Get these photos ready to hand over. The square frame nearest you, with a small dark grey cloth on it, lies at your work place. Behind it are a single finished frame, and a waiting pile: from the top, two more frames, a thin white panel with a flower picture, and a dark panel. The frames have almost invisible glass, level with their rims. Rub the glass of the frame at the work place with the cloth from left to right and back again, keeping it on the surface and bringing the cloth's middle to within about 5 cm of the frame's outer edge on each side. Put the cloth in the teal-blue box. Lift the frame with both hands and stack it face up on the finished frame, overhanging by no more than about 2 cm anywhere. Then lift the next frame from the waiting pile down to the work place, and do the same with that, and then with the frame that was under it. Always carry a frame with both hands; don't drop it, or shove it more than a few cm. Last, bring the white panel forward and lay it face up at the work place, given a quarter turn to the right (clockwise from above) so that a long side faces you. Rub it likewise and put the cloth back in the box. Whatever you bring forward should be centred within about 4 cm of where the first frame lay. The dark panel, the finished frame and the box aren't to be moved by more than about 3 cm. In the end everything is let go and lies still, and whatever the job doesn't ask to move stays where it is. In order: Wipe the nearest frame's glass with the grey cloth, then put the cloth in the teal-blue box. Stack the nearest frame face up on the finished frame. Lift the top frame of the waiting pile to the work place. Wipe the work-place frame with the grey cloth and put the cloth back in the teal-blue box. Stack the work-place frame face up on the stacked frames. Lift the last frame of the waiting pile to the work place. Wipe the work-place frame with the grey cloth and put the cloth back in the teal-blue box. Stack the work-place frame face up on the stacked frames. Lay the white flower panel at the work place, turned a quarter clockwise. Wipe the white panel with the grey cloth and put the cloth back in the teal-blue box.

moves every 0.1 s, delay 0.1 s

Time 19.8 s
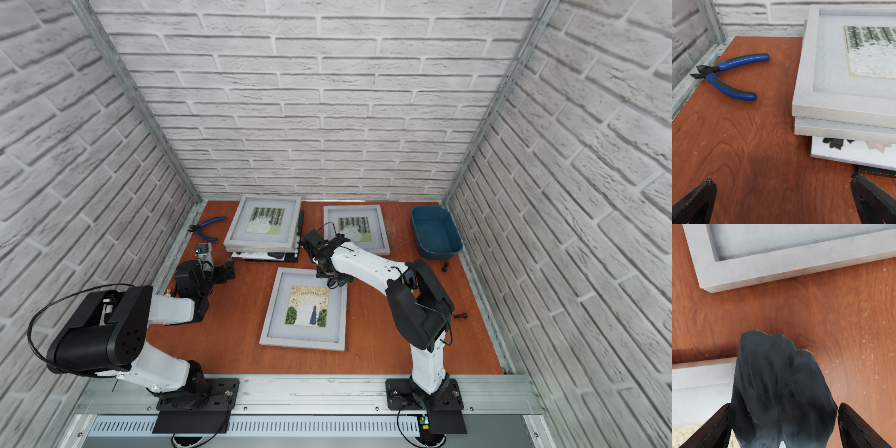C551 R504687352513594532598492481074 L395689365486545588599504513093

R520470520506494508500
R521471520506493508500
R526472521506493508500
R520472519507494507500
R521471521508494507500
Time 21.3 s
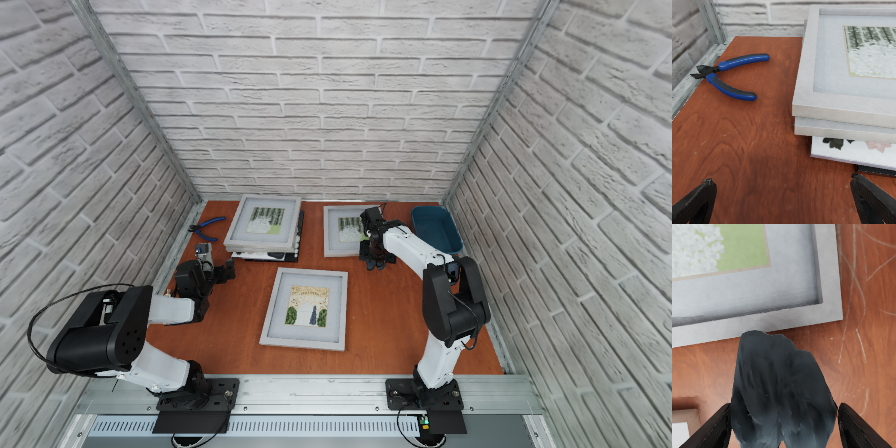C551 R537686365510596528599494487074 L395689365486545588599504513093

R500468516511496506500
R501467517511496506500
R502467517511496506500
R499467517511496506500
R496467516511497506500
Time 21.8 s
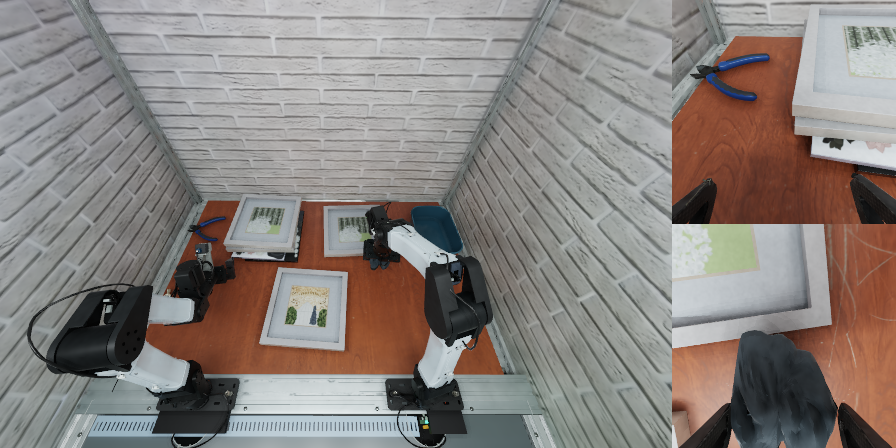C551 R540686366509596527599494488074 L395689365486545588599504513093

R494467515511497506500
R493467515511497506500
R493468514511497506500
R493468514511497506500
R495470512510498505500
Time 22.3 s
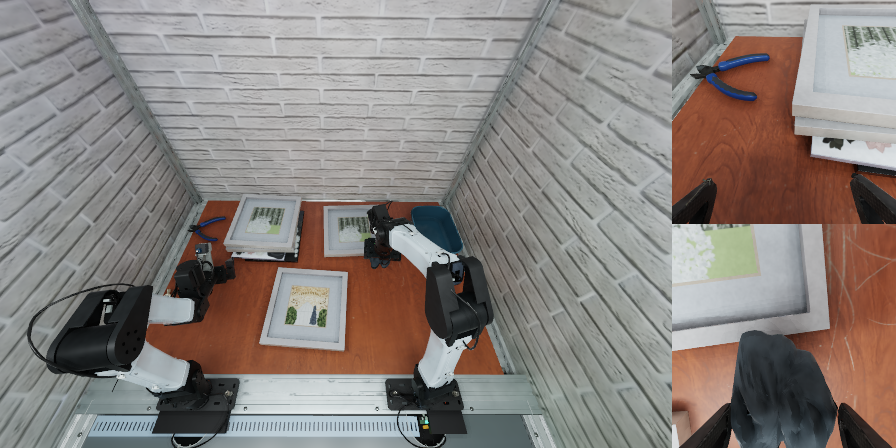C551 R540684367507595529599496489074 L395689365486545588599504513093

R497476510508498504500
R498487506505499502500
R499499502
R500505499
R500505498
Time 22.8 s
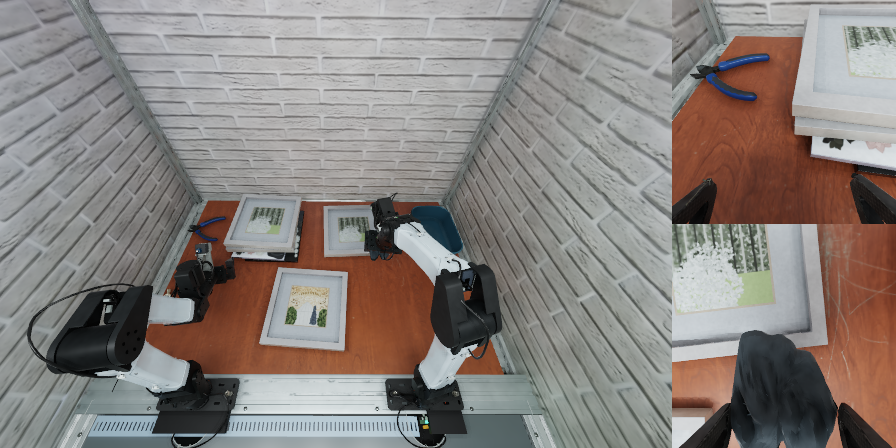C551 R539676370503592538600501491074 L395689365486545588599504513093

R500505498
R500505498
R501505498
R501505498
R501505498
R501505498
R501505498
R501503499
R500502500
hold
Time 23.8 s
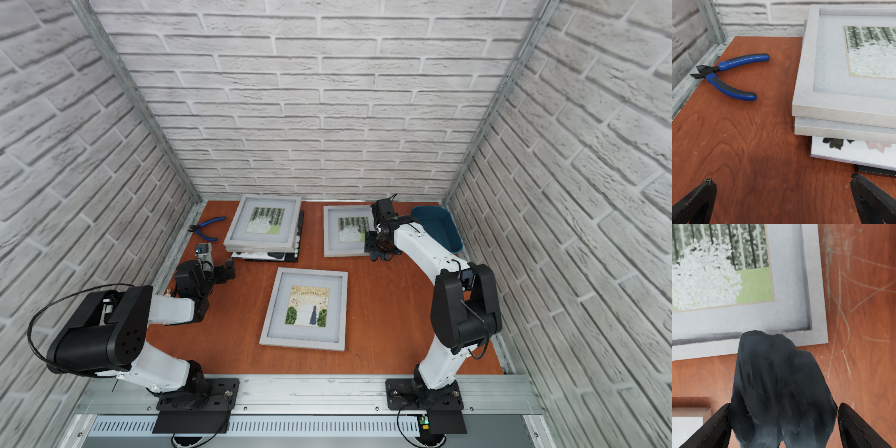C551 R539677370503593537600500491074 L395689365486545588599504513093

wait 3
R510500504
R519499508
R530497514500499500500
R536494519
R536491522501495501500
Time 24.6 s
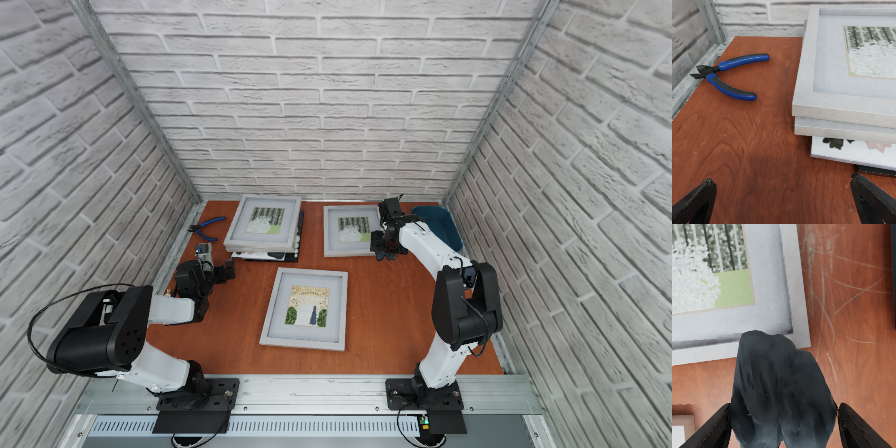C551 R547679372505593536599499488074 L395689365486545588599504513093

R534489521501494501500
R533490519501493500500
R533492518500493500500
R522494512500493501500
R523494513500493501500
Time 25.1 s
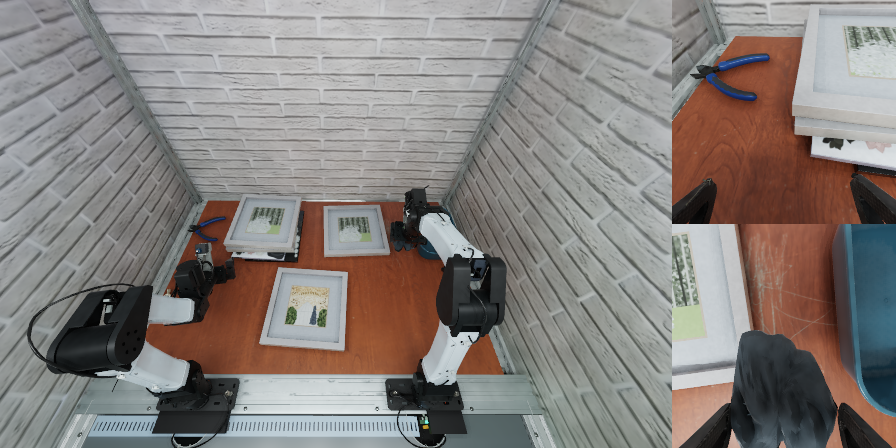C551 R564677380506593537599499489074 L395689365486545588599504513093

R526493513499493501500
R531491518500494501500
R524493514500495501500
R525494511499495501500
R526494512499494502500
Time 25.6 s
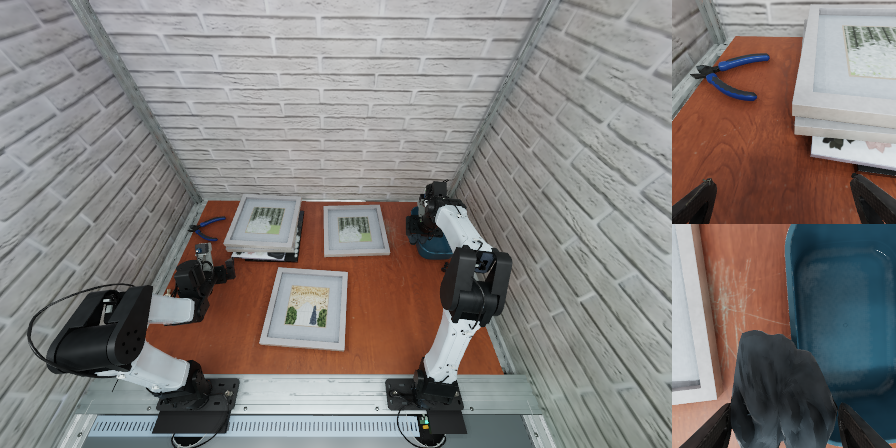C551 R577675386505593537600498491074 L395689365486545588599504513093

R530493517500493502500
R523494512500494502500
R525495510499495502500
R525496510498494502500
R524496514499494502500
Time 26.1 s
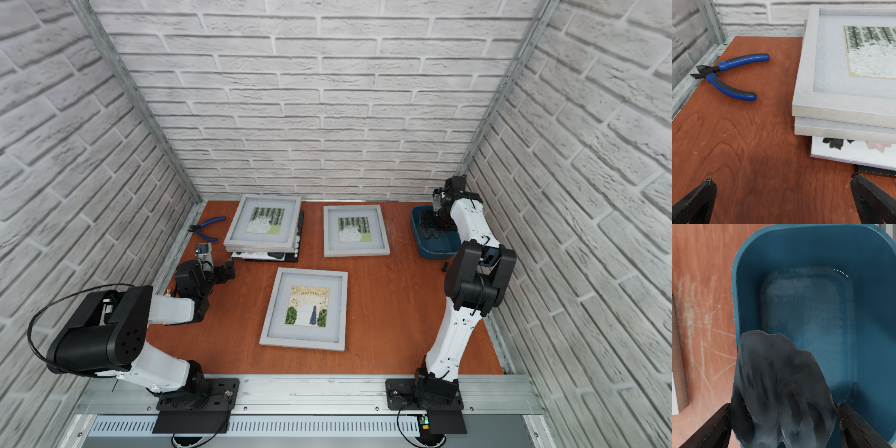C551 R591674392505593537600498493074 L395689365486545588599504513093

R519509510499494502500
R515522504498495503500
R505535501498496503500
R499539503500496503500
R495538503501496502500
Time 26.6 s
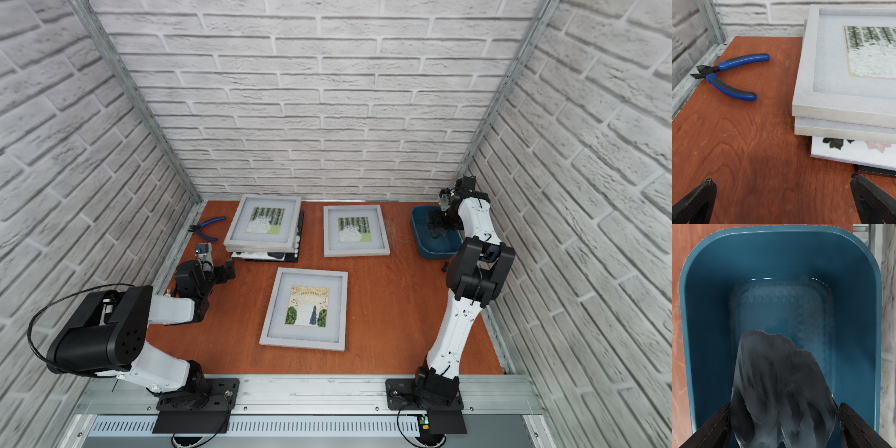C551 R599681394503593535600498496074 L395689365486545588599504513093

R496525506502497502500
R497518509504497501500
R498514509504498501500
R497516506503498502500
R496515505502498502500
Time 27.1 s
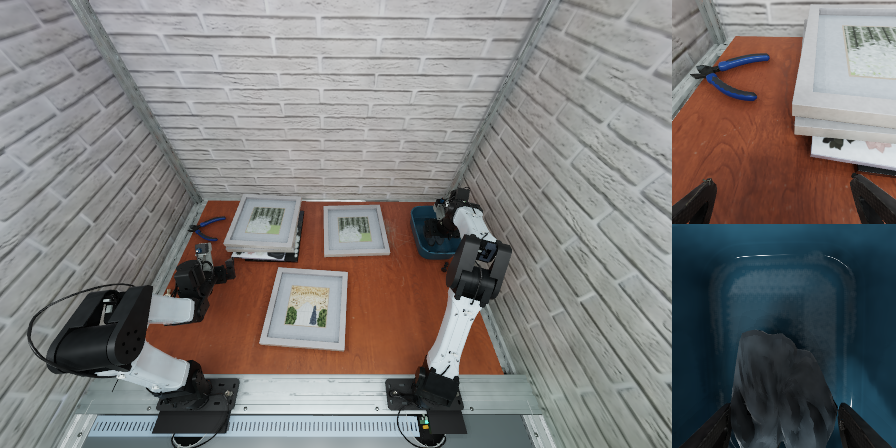C551 R599691394503594535600498497074 L395689365486545588599504513093

R496514504502498502500
R495513503501498502500
R496512503501498502500
R496512503501498502500
R496513502501498502500
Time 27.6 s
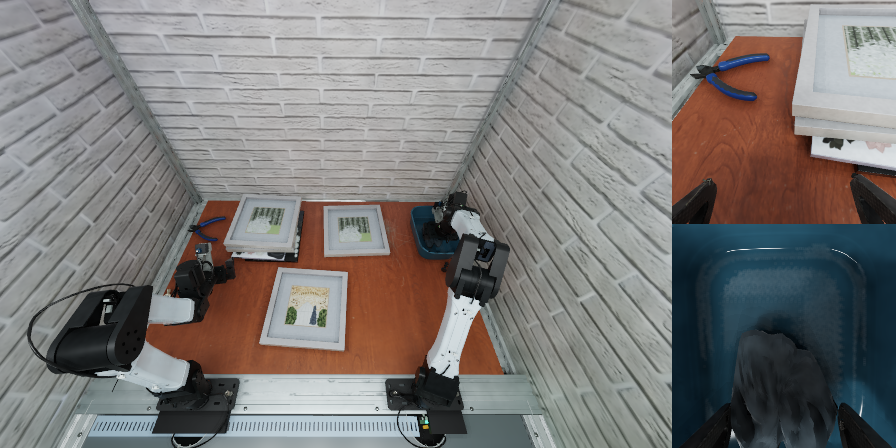C551 R600696395503593536600498497074 L395689365486545588599504513093

R495511501500498502500
R495508501500498502500
R495504502501498502500
R496503501501498502514
R496504500500498503513
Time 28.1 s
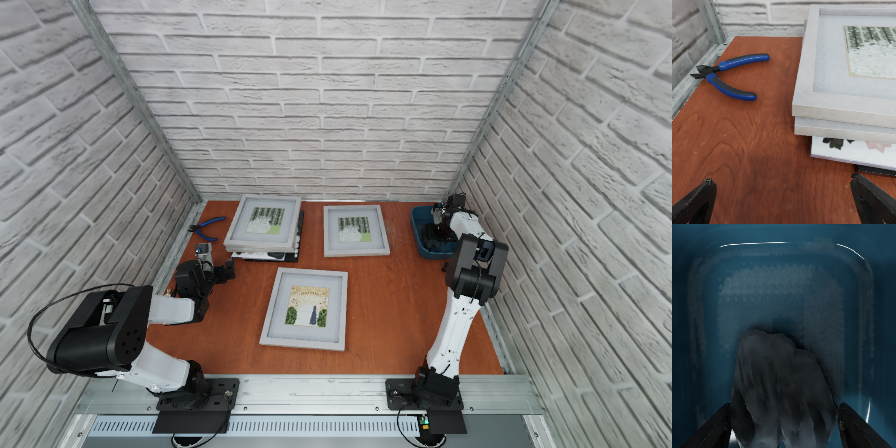C551 R600698395503593537600498497076 L395689365486545588599504513093

R495503500500498503508
R495503500
R496503500
R498503499
R499502499
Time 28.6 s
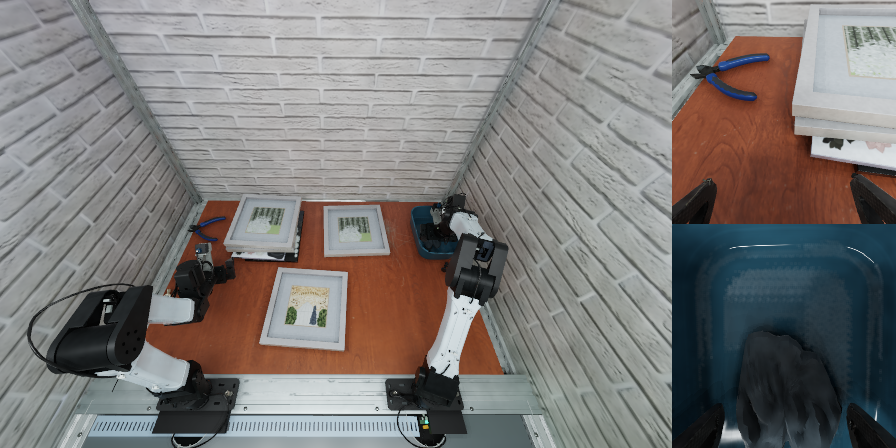C551 R599698396501593537600500498086 L395689365486545588599504513093

hold
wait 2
R500491499
R500482499
R500467499
R501453501
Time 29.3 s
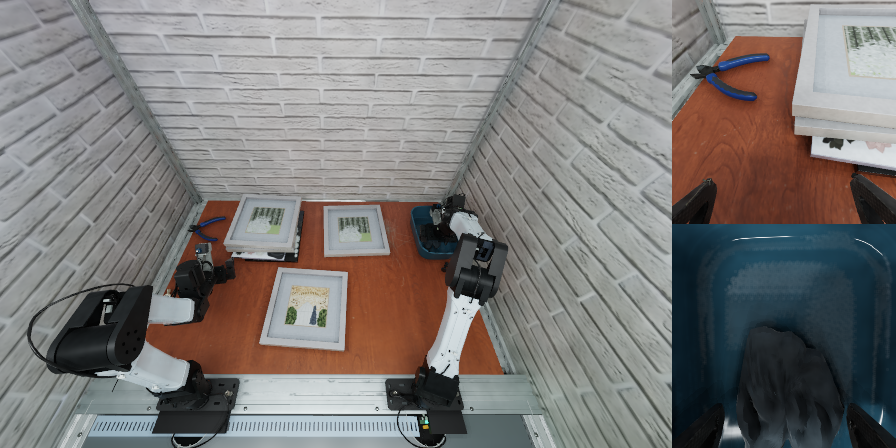C551 R598698395500593536600501499086 L395689365486545588599504513093

R501452501
R498448497
R496445494
R497452494
R489457488504500500500
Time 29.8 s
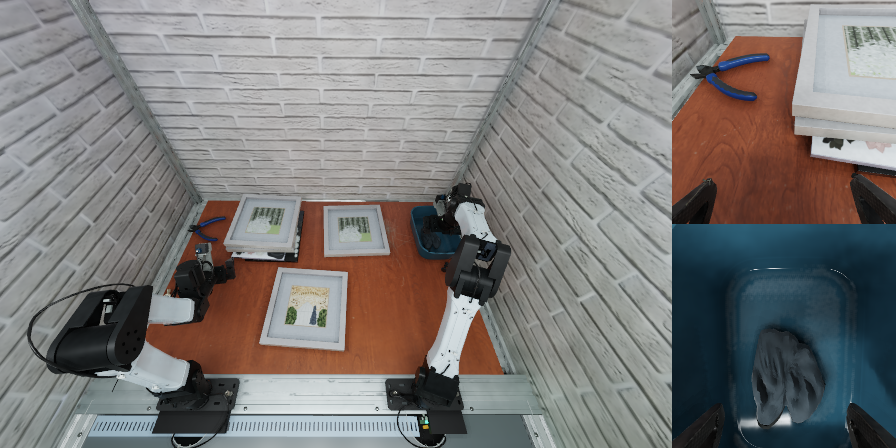C551 R598686396499594535600501499086 L395689365486545588599504513093

R479465479504499501500
R468470472506498502500
R463469477510497501500
R462471482512498501500
R464473485513498502500
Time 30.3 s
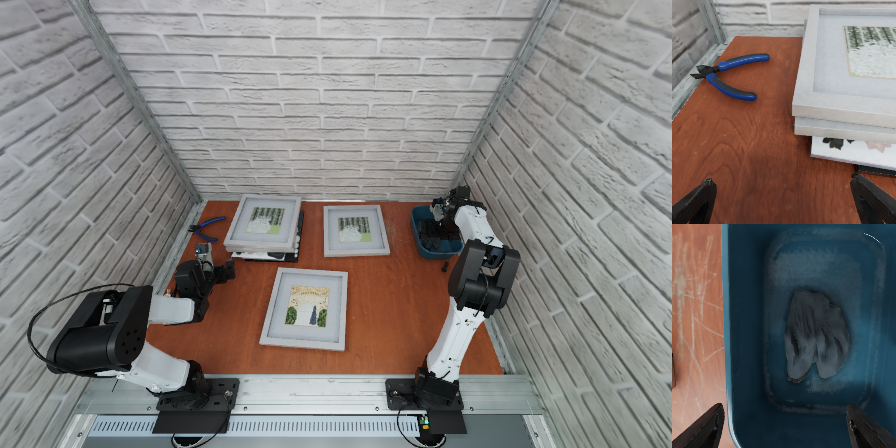C551 R589682384495594533600504502086 L395689365486545588599504513093

R465475485514499502500
R465476484513499503500
R476476493512500502500
R476475494512500502500
R474478490512500502500
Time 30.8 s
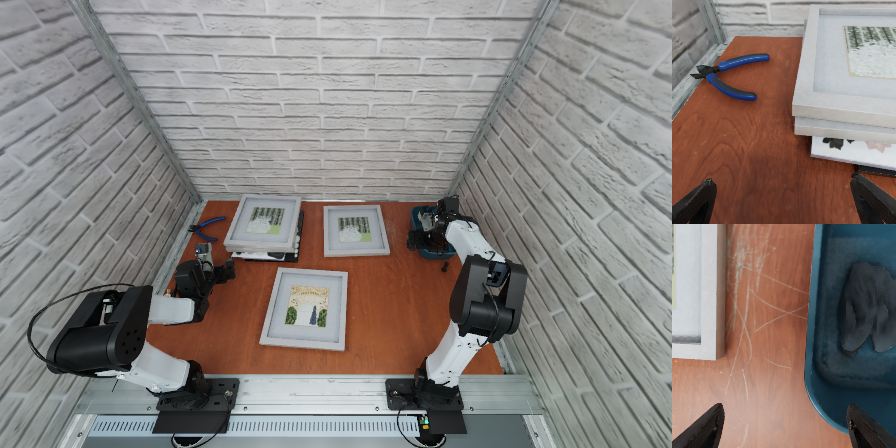C551 R576680375490592539599508506086 L395689365486545588599504513093

R466482480511500503500
R474479489510500502500
R475478492511500502500
R474479490512501503500
R467484480511500504500
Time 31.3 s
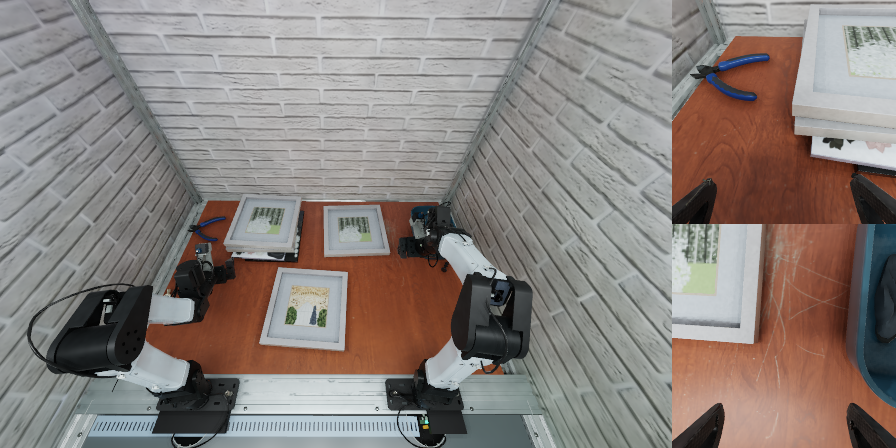C551 R565679368487589544599510509086 L395689365486545588599504513093

R474482487510500503500
R475480491511501503500 L505500496499502499489
R474481489511501503500 L511500492498504499489
R467485480510500504500 L515500489497505498494
R477483487509501503500 L513500490497505499500
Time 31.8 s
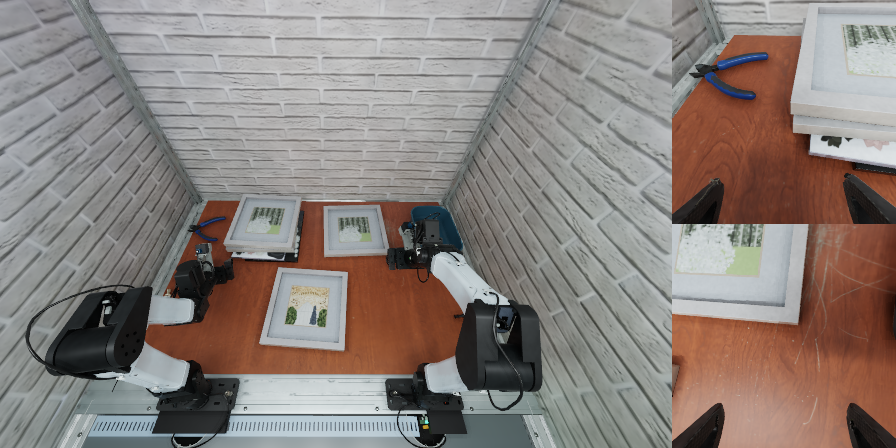C551 R553679358481586548598514514086 L396689364487546588599504512083

R479483490510502503500 L520501484495508498500
R477485488510503503500 L528503478493510497500
R469489480510502503500 L537503471492513495500
R478487487509502502500 L528505478493511496500
R481486491510504502500 L528508476491511496500
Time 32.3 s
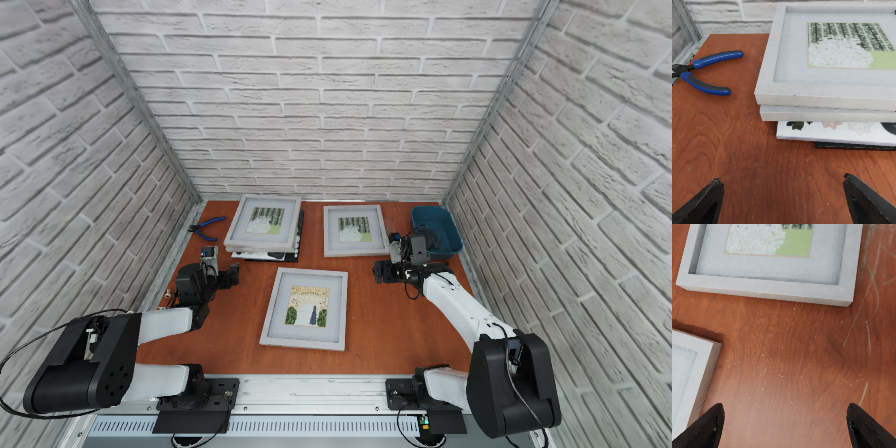C551 R540679348475583550597517520086 L405686358498548588600502502083

R480488490510504503500 L532510473489512496500
R472491482510503503500 L538508467488514495500
R480490488509503503500 L530508473490511496500
R482489491510505504500 L529511471489511495500
R480491491511505504500 L531514468487512495500
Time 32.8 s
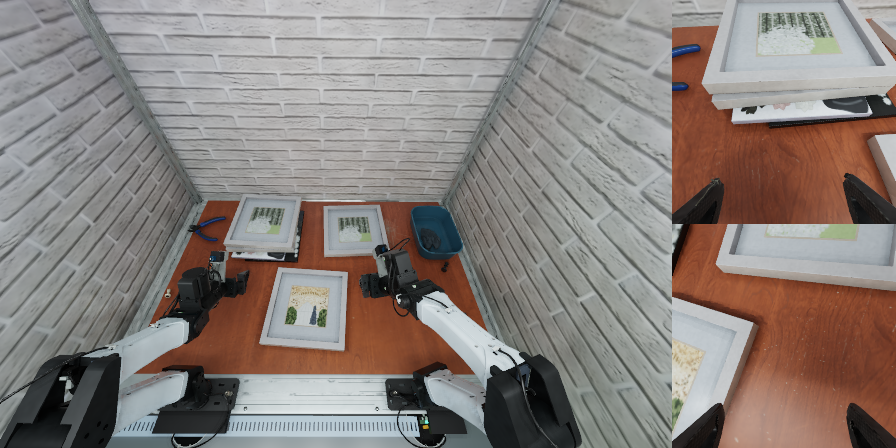C551 R529680340471580552595519524086 L416684351512553584599498487083

R472494484511504505500 L537512464487513494500
R480491491510505505500 L529509472490510495500
R482490494510506505500 L528511471489510495500
R479490493511506506500 L530512468488511496500
R472494486511504506500 L535510465487513495500
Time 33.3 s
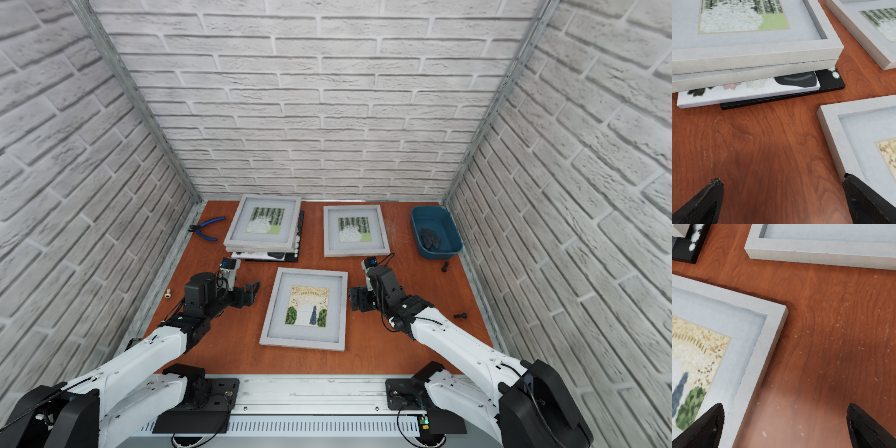C551 R519683332468577555594520527086 L428685341527560576596492472083

R480492492510506506500 L527508471490510496500
R483491496511508507500 L524508473489508496500
R484490499511508507500 L523506476490508496500
R482492495510506507500 L524503477491508496500
R485493498509507507500 L520500481493507496500
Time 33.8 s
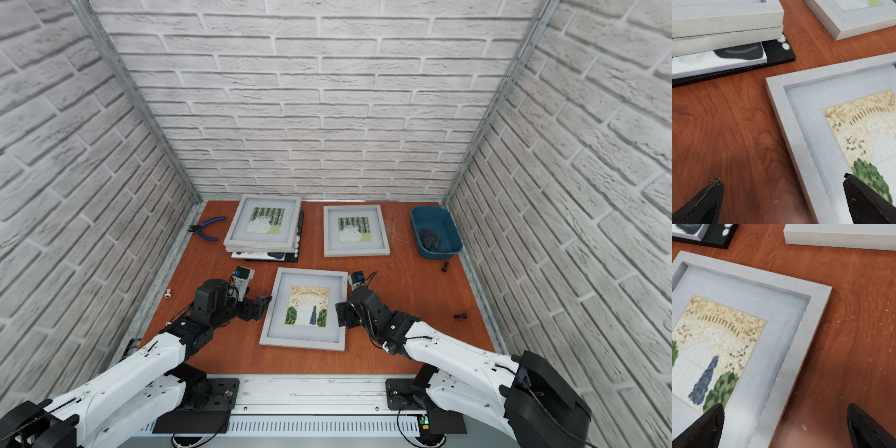C551 R509686323464574557593520532086 L440687331539566564590485460083

R489492501508507506500 L517497485495506496500
R493490504507507506500 L512496491496504497500
R494489505507507506500 L511495493497503497500
R495490504507506505500 L511494494497503497500
R494492502506505504500 L511493495498503497500
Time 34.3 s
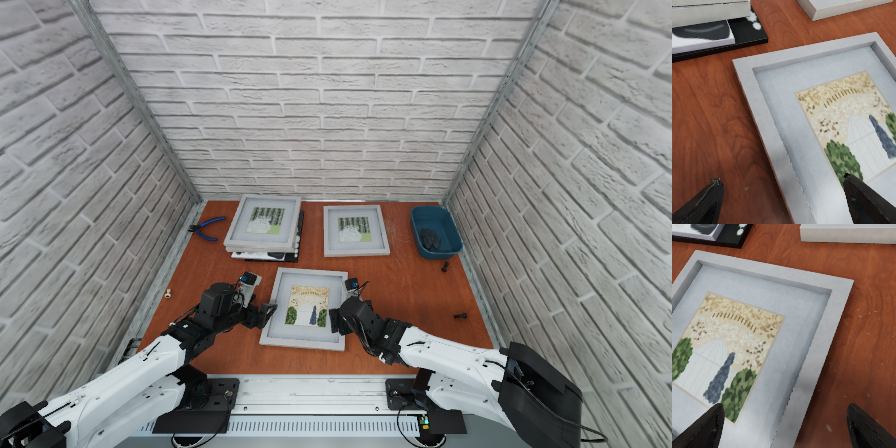C551 R504687321463571560592522532086 L445689326545569557587481455083

R495492502506505504500 L511492496499503497500
R495491503506505505500 L511492496499503497500
R495491503506505505500 L511492496499503497500
R497491504506505504500 L509492497499502497500
R498491505505505504500 L506492499
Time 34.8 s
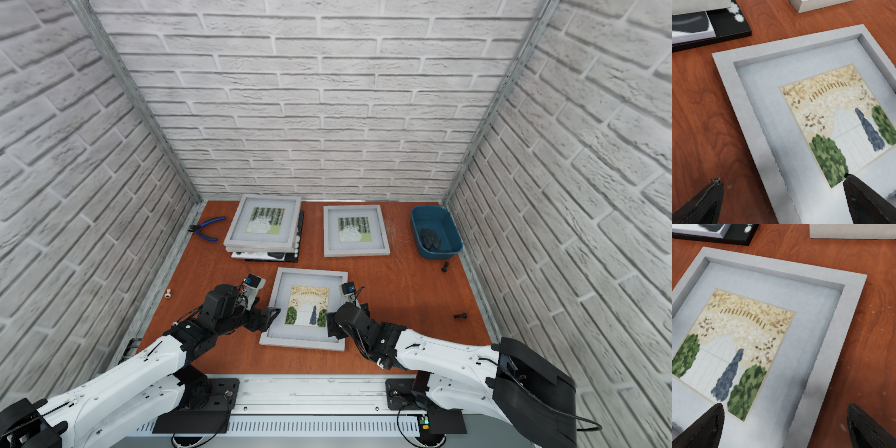C551 R502688319462570561592522532086 L448689323547570554585479452083

R500490506505505504500 L504492501
R501490507505505504500 L504491502
R501490506505505504500 L504491502
R501490506505505503500 L504491501
R500490505504504503500 L503493501
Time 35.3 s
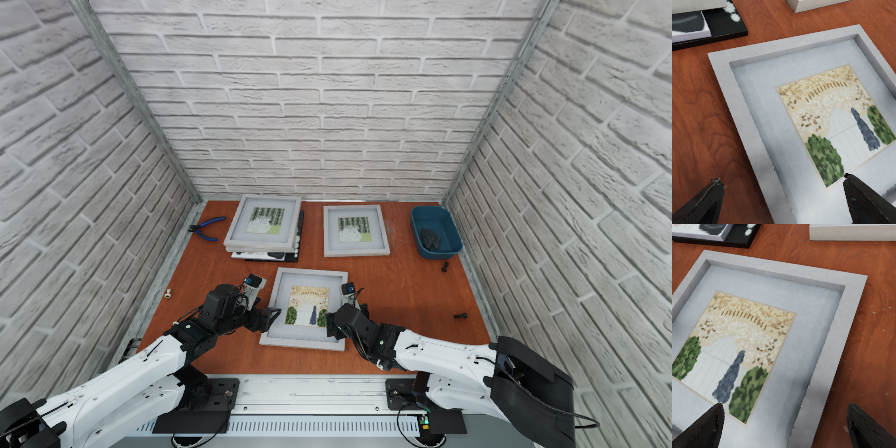C551 R502688319462568562592522531086 L449688323548569553585478452083

R500492504503503503500 L502497500
R500493503502502502500
R500495501
R500498500
hold
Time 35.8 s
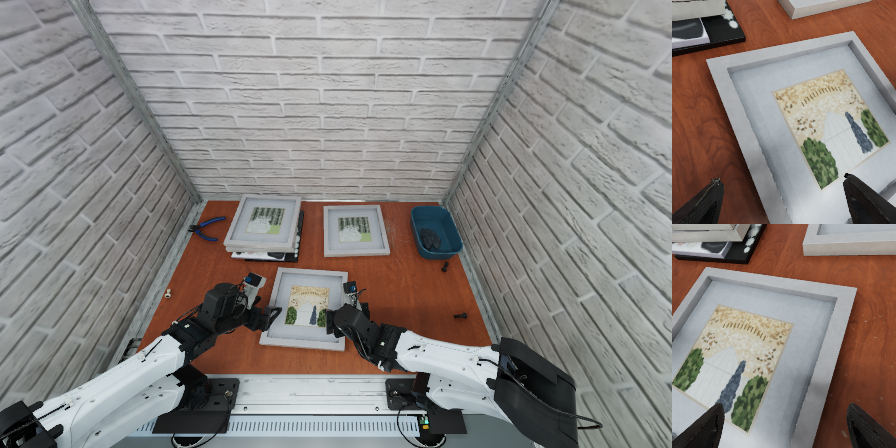C551 R502686320463565566593524529086 L449687323549569553584477451083

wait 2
R501509503 L501508505
R502517507 L502517509
R503527508500500498500 L502525511
R503532507 L502528511502501499500
R499527504 L500526507503501499500
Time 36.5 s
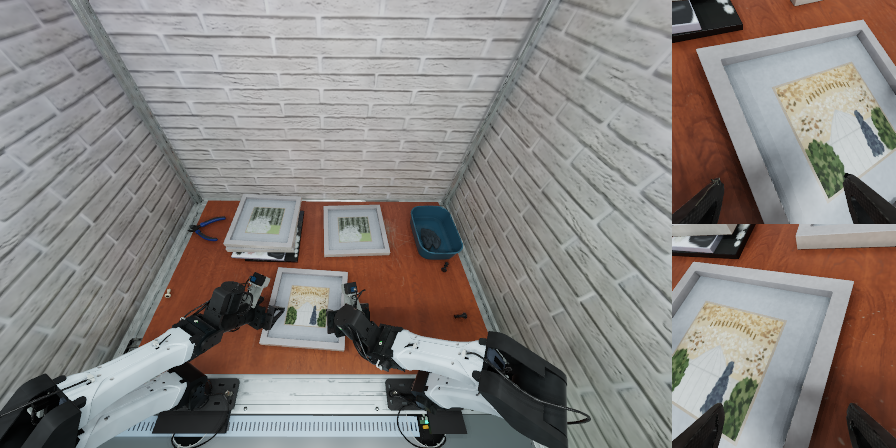C551 R503691321465566566594522527086 L450692325549571550584476452083

R496520504501498502500 L500522505504501499500
R494510504502498503500 L500511504506501498500
R494504503501498503500 L499505503506501498500
R496502501501498502500 L499501501505501499500
R498503500 L498502499503501500500
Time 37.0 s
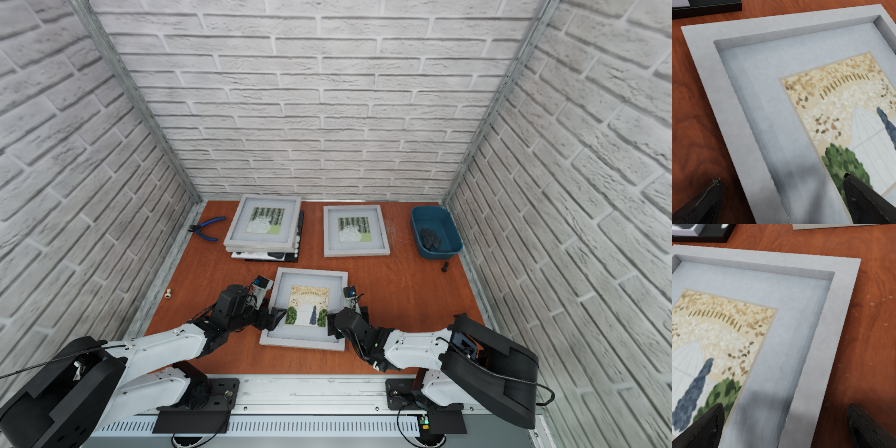C551 R503697322465566567594522527086 L451699326550570551584476451083

R497505497 L499505495
R496506496 L501506492
R491505493 L505506489
R487503491 L508505488
R486501492 L507504489
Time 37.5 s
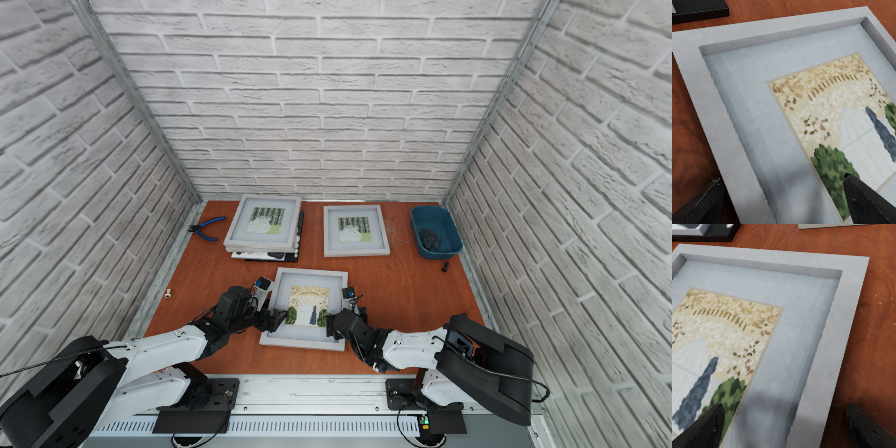C551 R501698321464565567593522529086 L453699325552569551583476449083

R488501494 L507503488
R491501496 L505502490
R489498497 L506498491
R488495498498498500500 L507495494498501497500
R487492500498497500500 L508492496498502497500
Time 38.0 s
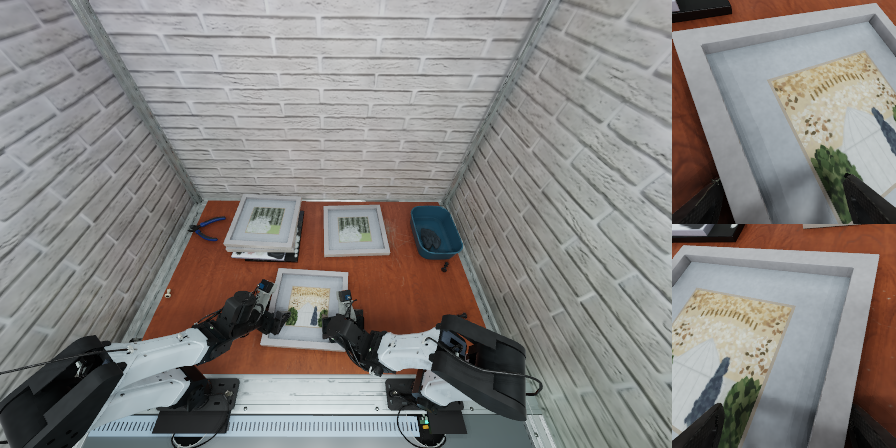C551 R499698320466565568594521526087 L454699324547570554585480452083

R486490501498497501500 L509490499499502497500
R486490501499496502500 L510490499499503497500
R487491500499496502500 L510490500500503497500
R487491500500496503500 L510491499501503496500
R487491501500496503500 L510491499501503496500
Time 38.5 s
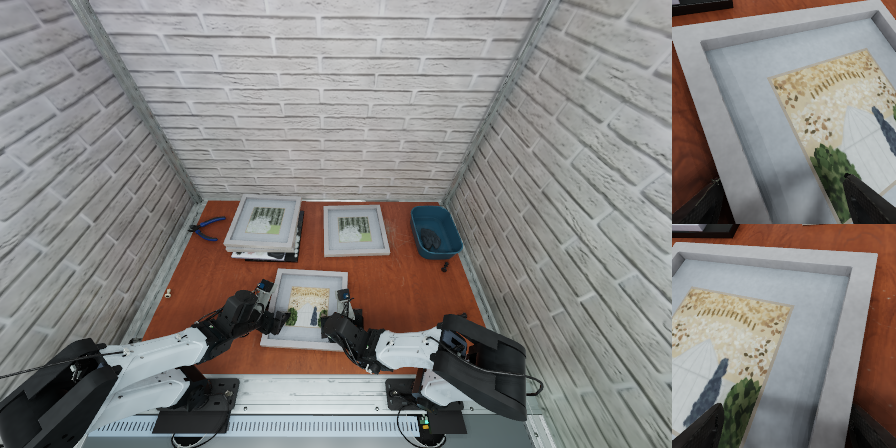C551 R499698320468567567595520525087 L454699324546571553586480453083

R487491501500496503500 L510490500501503496500
R487491500500496503500 L510490500501503496500
R488491501500497503500 L510491500502503496500
R488491501501497504500 L510491500502503496500
R488491501501497504500 L510491501502503496500
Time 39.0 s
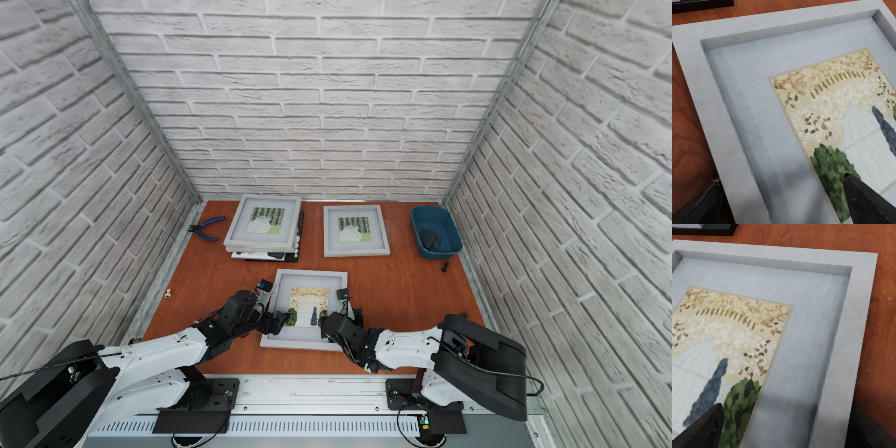C551 R499697320469568567595519525087 L454699323545572553586479454083

R488491501501497505500 L510491501502503496500
R489491501501497505500 L510491501502503496500
R481475502503493512500 L511478506506504493500
R473458502505489519500 L513465511510505490500
R474451501505490519500 L513457510510504490500
R476450499505491516500 L515452509509505490500
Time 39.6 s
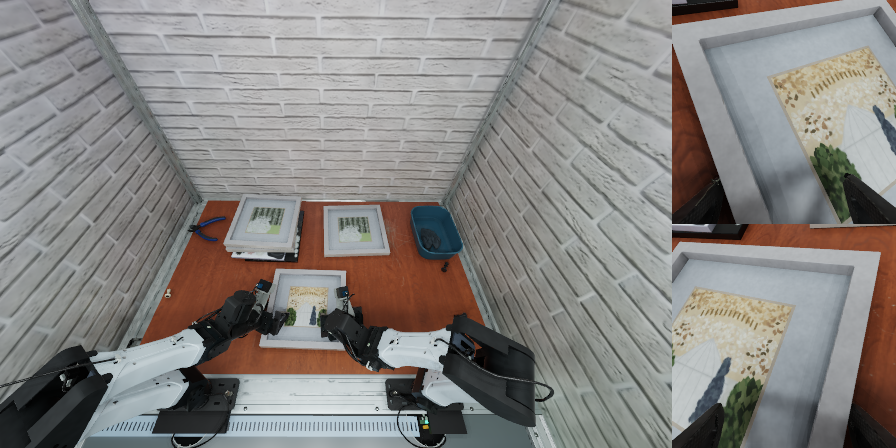C551 R498694321464566566593522529087 L453697323545571554587479455083

R479454497503492512500 L517449507508506491500
R480455497502492510500 L517447508508505491500
R480451500502491510500 L519446509508504491500
R480448501502490511500 L521444511508503491500
R484446504503488512500 L529445517508503491500
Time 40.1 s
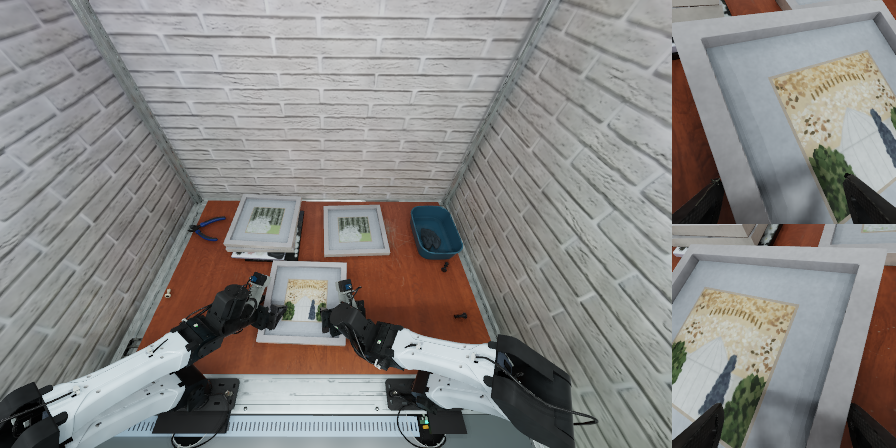C551 R498682321460564566592524532087 L453685324546568557587478455083

R486445506504486512500 L534446521508503491500
R491451511505484512500 L542451527509503490500
R493456514506483511500 L547456530509503489500
R489463511507483511500 L545461528510504488500
R491467513508482511500 L548462531511504487500
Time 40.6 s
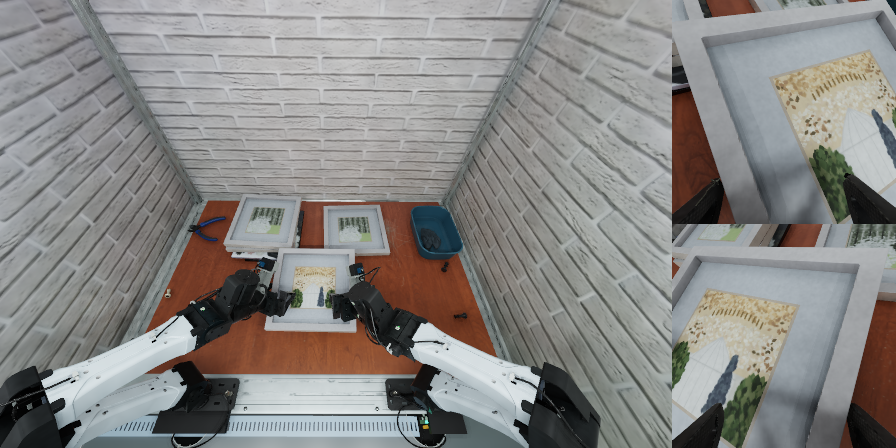C551 R506672328459563566591524534087 L461676330545568557588478457083

R493469517509482511500 L552461535513504486500
R490470514508484511500 L549459532514504486500
R490472517509484510500 L549459534514504486500
R491474520509483510500 L549460535514504486500
R488475518508484510500 L546460533513504487500
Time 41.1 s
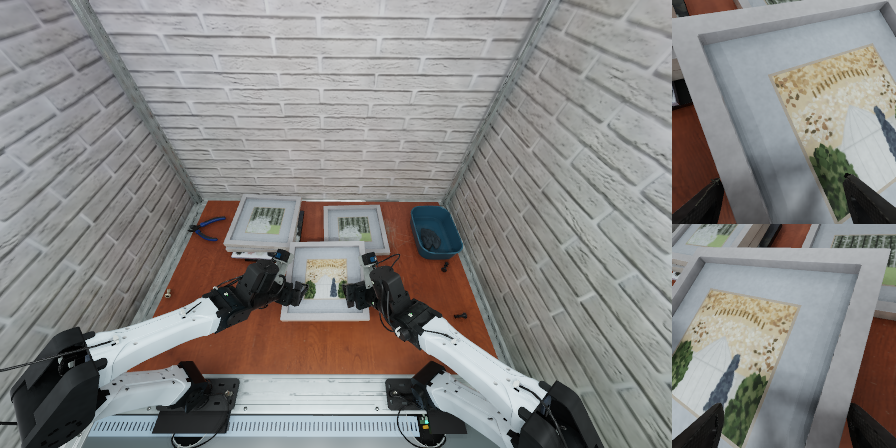C551 R516671335458563565590523537087 L470676337545569557588478457083

R489479521508484510500 L547461534513504487500
R489481524507483509500 L546462535513504487500
R486481521507484509500 L544463532512504487500
R488481523507484509500 L545465535512504488500
R490481525507484509500 L545466538512504488500
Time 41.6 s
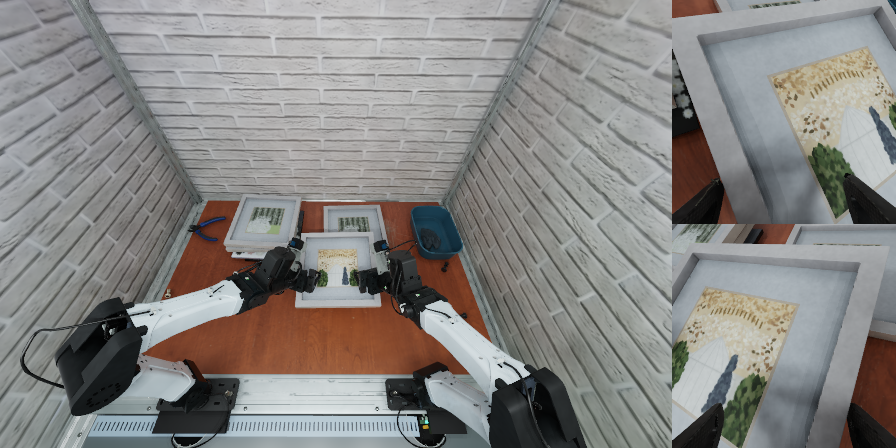C551 R525672345458564564590522537087 L479676347545568557588477458083

R486481520507484509500 L542466533512505488500
R485482523507484509500 L540468536511505489500
R485483525506483509500 L538469539511505490500
R484484523505484509500 L537469537510505490500
R484486525505484509500 L536473537509506491500
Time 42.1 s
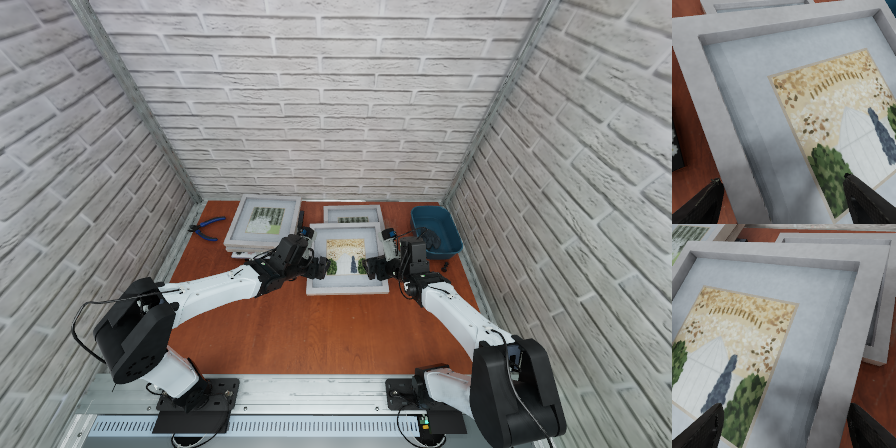C551 R532672357458564564590522537087 L487675358545567559588477459083

R483488526504484509500 L534477537508507493500
R482490523503485509500 L533479534507507493500
R482492526502485509500 L534481535507509493500
R481494527500486509500 L534482535506510493500
R479494522500486509500 L533482530506511493500
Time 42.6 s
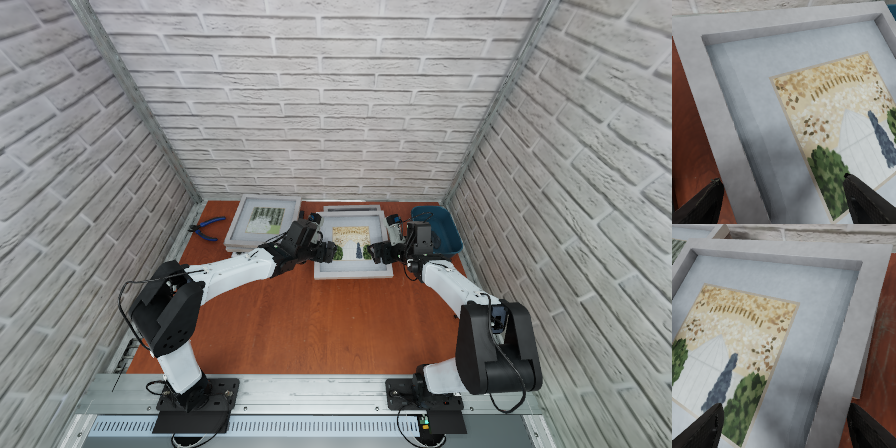C551 R538671370457563564590522539087 L492674371544567560589477460083

R477496523499486509500 L532483532506510494500
R476497524498486509500 L531484533506510494500
R474498520498486509500 L530484529506510494500
R472498522498486509500 L529484531506510494500
R470498522498486509500 L528484532506510494500
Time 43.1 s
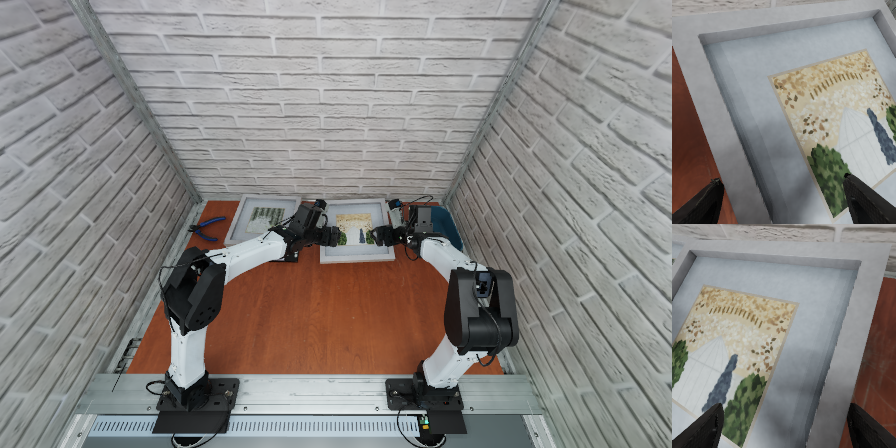C551 R541671385456563564589521540087 L495674385544567560589477460083

R469498520498486509500 L528484529507510494500
R468503521500486509500 L528488531508509493500
R467508520499486509500 L529492529508509493500
R467508514499486510500 L530491523508509493500
R466512511500486510500 L530494519509510492500
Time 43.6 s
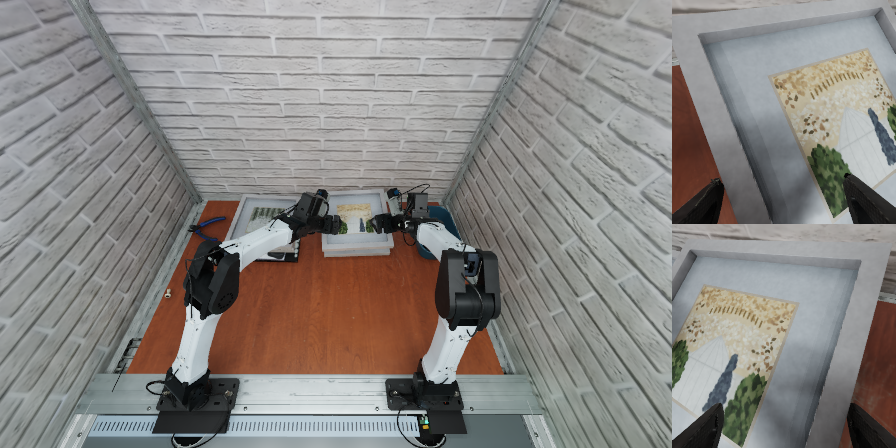C551 R542672399456563564589521541087 L497676399543566562589478461083

R465512506501486509500 L530494515509510492500
R465511508503486509500 L531492516511509491500
R465505505504486509500 L531487513511509491500
R465503499503486509500 L530485508511510491500
R466502496503486509500 L530483506511510491500
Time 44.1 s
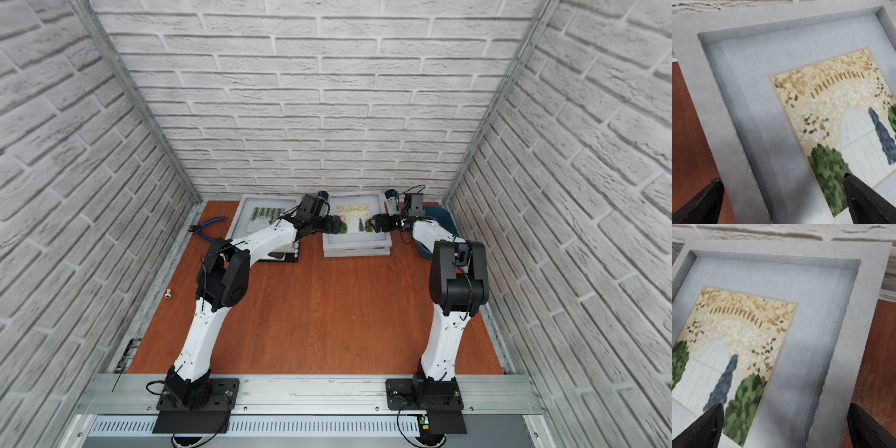C551 R542679404455563563588521541087 L497683403542567561590478462083

R466502495502486510500 L530482506511510491500
R465505494501487510500 L530485505510509491500
R465508492500487509500 L529488504510509492500
R465509491499487509500 L528490504509509492500
R465510490499487509500 L528490504509509492500
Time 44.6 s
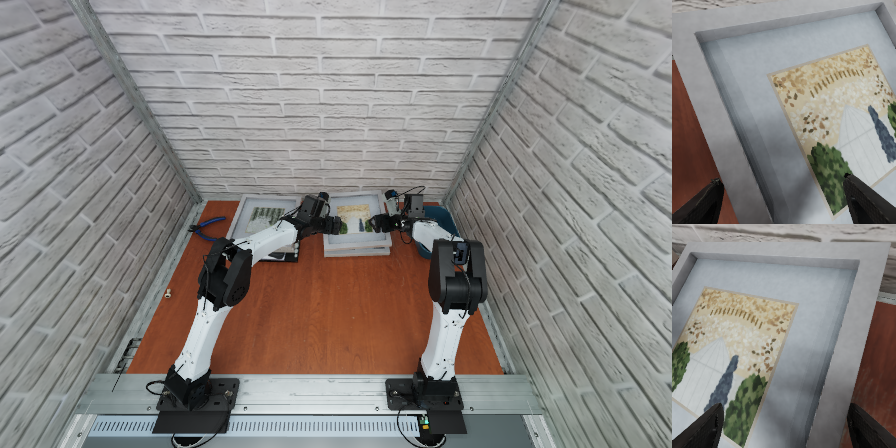C551 R543680405455562564588521542087 L497685404542566562590478462083

R464510489498487509500 L528490503509509492500
R464508489499487509500 L528488503509509492500
R464506488499487509500 L528485502509509492500
R464505488499487509500 L528484502510509492500
R464505488499487509500 L528483502510509492500
